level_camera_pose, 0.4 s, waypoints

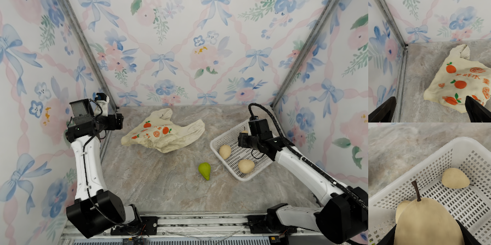R 305 691 460, 0 76 65, 100 6 -7, 62. L -333 556 489, 1 60 80, 100 2 -3, 91. Camera 865, -1 77 64, 100 1 0
R576673365500576565600506493062 L417639372501560580600502497091

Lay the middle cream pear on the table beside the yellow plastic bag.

R551665354483579559597503523056
